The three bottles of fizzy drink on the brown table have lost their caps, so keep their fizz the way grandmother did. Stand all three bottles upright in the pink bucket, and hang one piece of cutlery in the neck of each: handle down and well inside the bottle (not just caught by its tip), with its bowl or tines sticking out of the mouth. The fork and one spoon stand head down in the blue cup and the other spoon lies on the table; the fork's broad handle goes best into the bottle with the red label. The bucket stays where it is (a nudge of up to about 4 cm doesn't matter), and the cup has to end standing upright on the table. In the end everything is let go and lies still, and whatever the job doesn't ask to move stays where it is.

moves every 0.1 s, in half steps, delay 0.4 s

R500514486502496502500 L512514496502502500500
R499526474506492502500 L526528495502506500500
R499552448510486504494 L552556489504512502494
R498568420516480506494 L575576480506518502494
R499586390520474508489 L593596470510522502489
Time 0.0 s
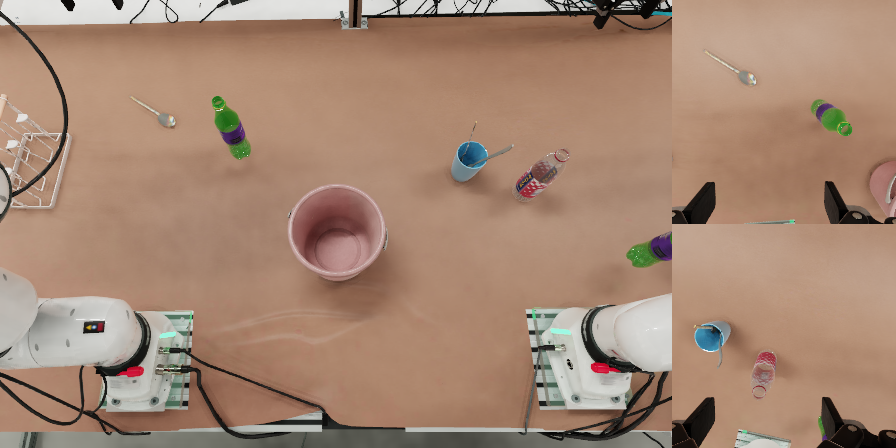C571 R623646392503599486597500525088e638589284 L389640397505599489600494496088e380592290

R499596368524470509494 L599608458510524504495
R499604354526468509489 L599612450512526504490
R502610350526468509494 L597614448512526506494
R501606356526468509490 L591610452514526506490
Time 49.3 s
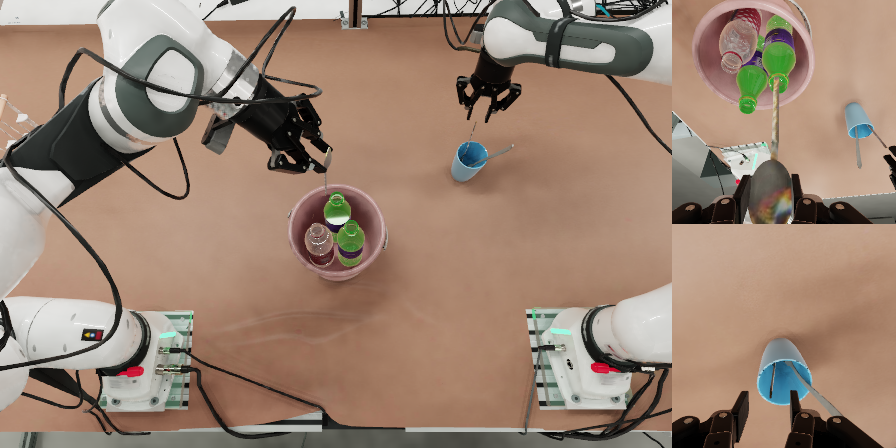C571 R578707383502597474597492476038e631597302 L492653328562577483526500597037e389589236

L506494504
L504498502
hold
hold
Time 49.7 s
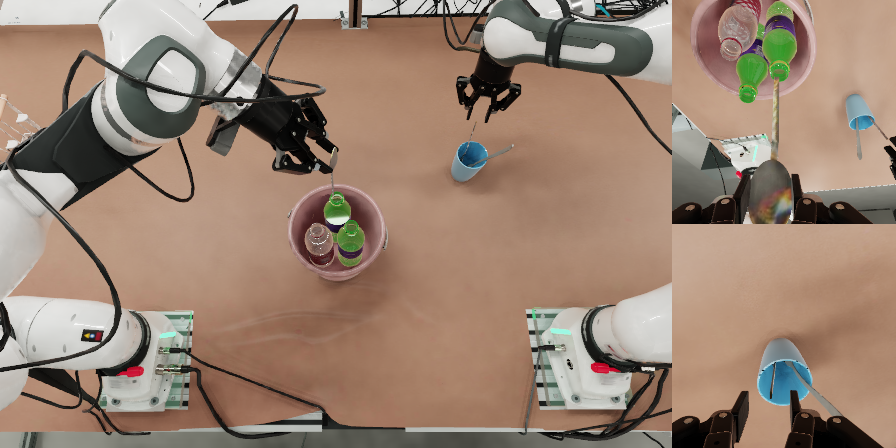C571 R578707383501597474597492476038e631597302 L494651327564575482526500596037e389589236

hold
hold
hold
hold
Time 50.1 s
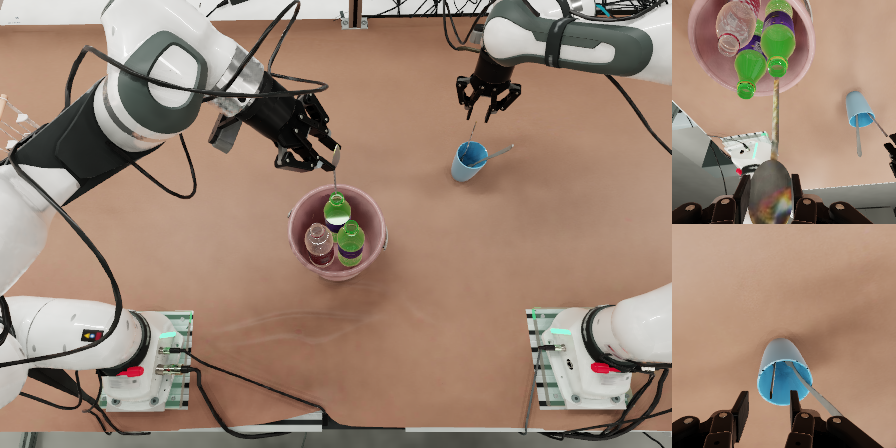C571 R578707383501597474597492476038e631597302 L495650328565574482527501596037e389589238

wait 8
L498506498
L498512498
L500518498
L500522500500500498490
L500520502
L500514504
L502510506
L502506506
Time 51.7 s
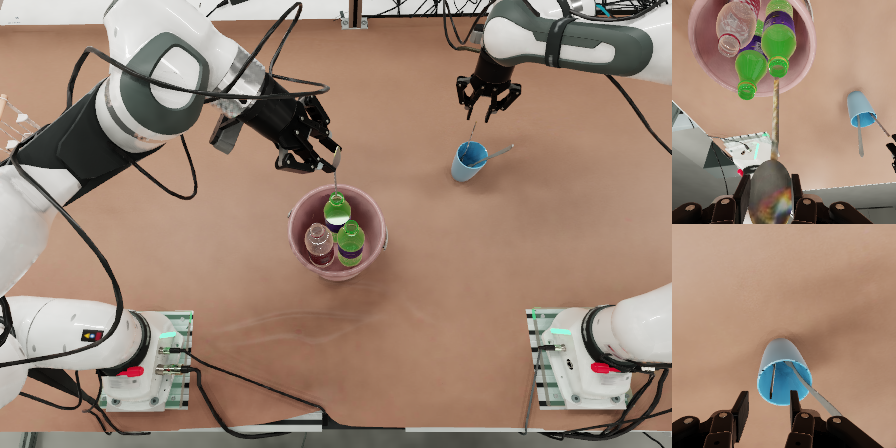C571 R578707383501597474597492475038e631597302 L495651327564574481528500596037e389589238

L502506506
L502506506
L502506506
L502506504
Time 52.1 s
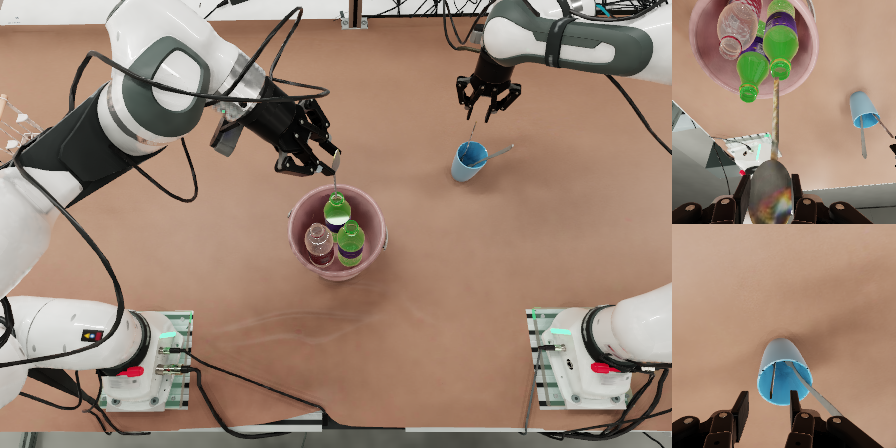C571 R578707383501597474597492475038e631597302 L495652327565574481528501596037e389589238

hold
hold
hold
hold
hold
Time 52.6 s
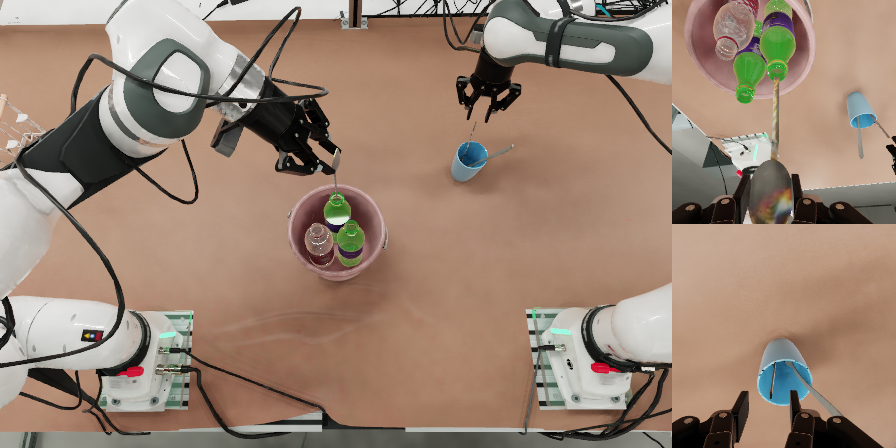C571 R578707383501597474597492475038e631597302 L495653327565574482527500596037e389589238

R500512494498502502500 L502506500
R500524488496502504500 L502514500
R500532484496502504500 L502520500
R498538482496502504500 L502524500
R494540484 L502524500
R492538488 L500524500
R492530492 L500534500
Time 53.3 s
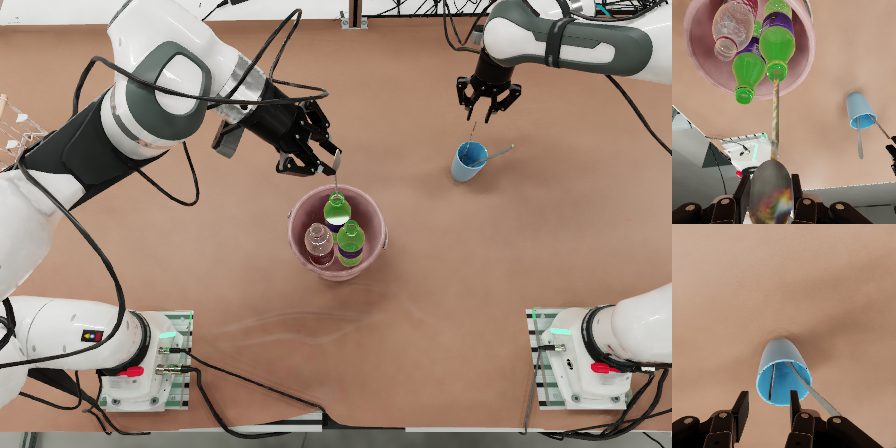C571 R579708382502596473597491475038e631598303 L495655327565574482527500596037e389589238

R492520496 L500546500
R492512498502502506500 L502564500
R492508498504502504500 L502576500
R492506498504502504500 L502582498
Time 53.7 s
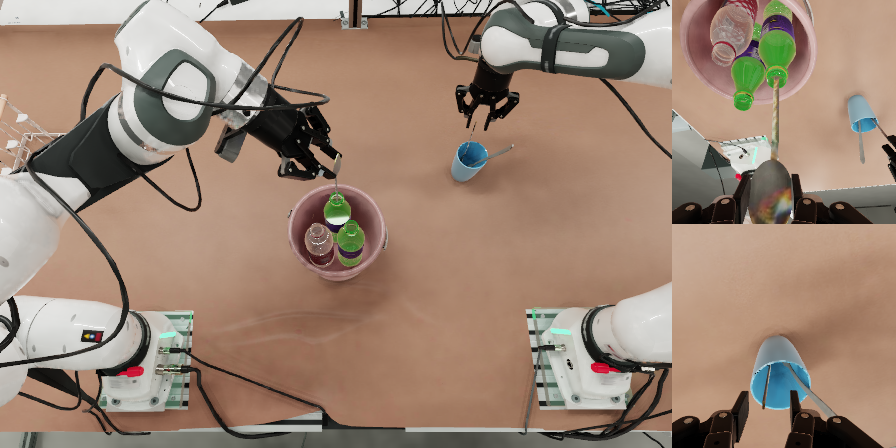C571 R579713380502596471596491475038e631598304 L495658327565574482527500596037e389589239

R492506498 L502578498
R494506496 L502560498
R496502494 L502548500
R498498496 L502538500
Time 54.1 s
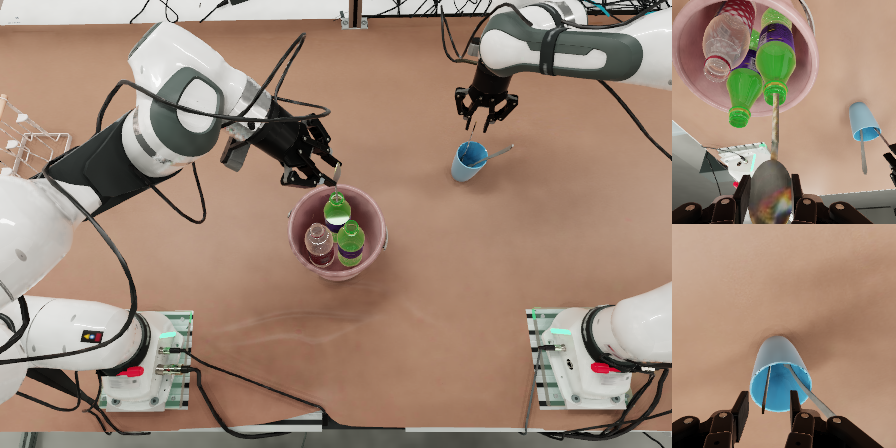C571 R579714381501596471597491475038e631598304 L495669327565574482527500596037e390588241

R500494496 L502532500
R502492498 L502528498
R502494498 L502524498
R502496498 L504520498
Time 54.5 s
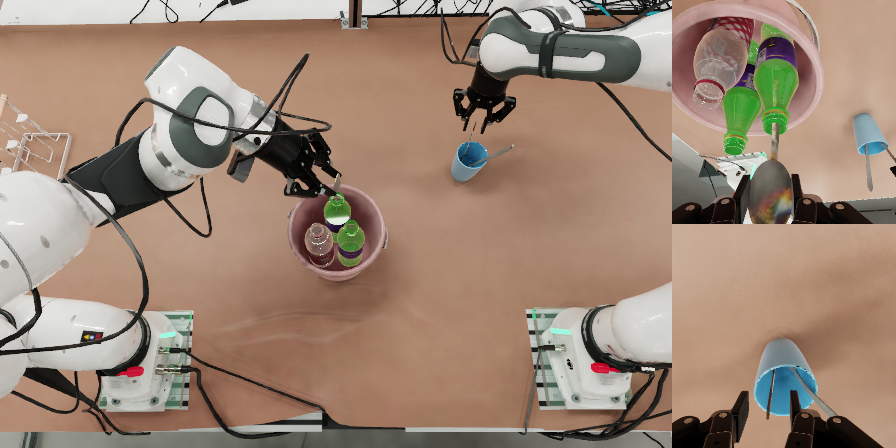C571 R578715380500596472596493474038e631598304 L495678327565574482527500596037e390588245

L504518498
L504518498
L504518498
L504512498
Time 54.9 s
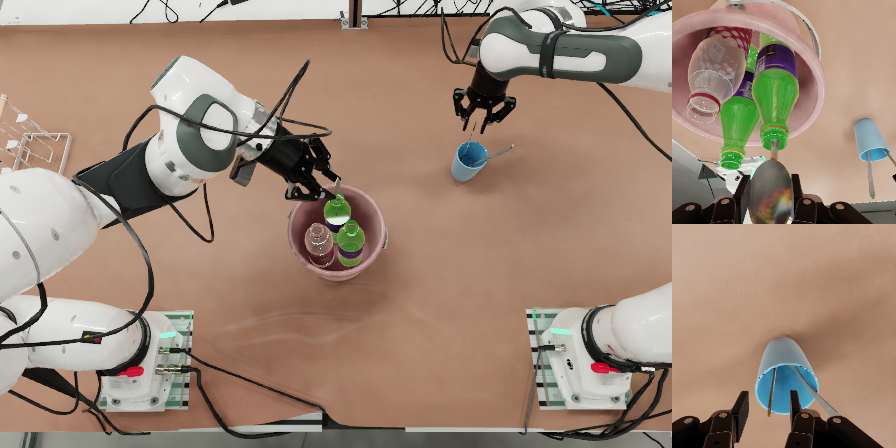C571 R578714380500596472596493474038e631598304 L495682327565574482527500596037e391587247

L504506498
hold
hold
hold
